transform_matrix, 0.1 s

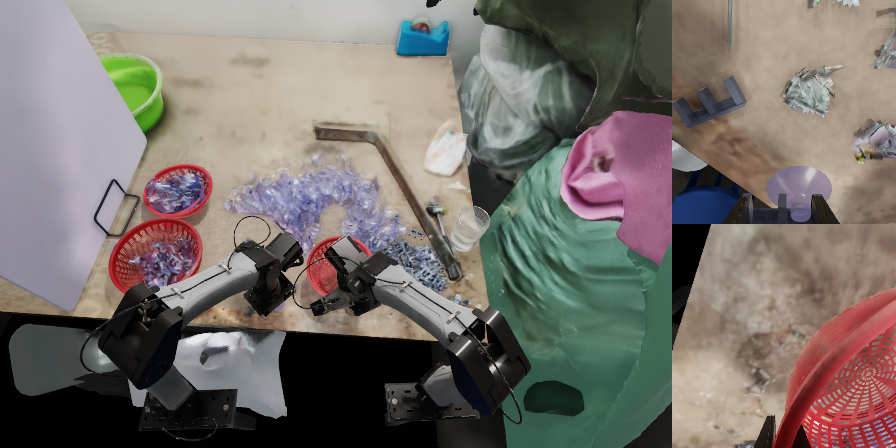R 232 -111 80, 19 7 -98, 91 37 20, 10. L 230 92 52, -1 1 -100, 65 -76 -1, 35. Camera -81 -49 957, 51 -2 -86, -3 -100 1
right matrix: -0.377 0.907 0.189 0.232 0.926 0.371 0.065 -0.111 -0.011 0.200 -0.980 0.080; gripper: 0.010
left matrix: 0.757 0.653 -0.006 0.230 0.653 -0.757 0.008 0.092 0.001 -0.010 -1.000 0.052; gripper: 0.035

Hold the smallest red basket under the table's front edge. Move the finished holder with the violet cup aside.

right matrix: -0.366 0.910 0.196 0.220 0.931 0.360 0.068 -0.106 -0.009 0.207 -0.978 0.082; gripper: 0.002
left matrix: 0.757 0.651 -0.050 0.270 0.653 -0.756 0.039 0.099 -0.012 -0.062 -0.998 0.037; gripper: 0.030
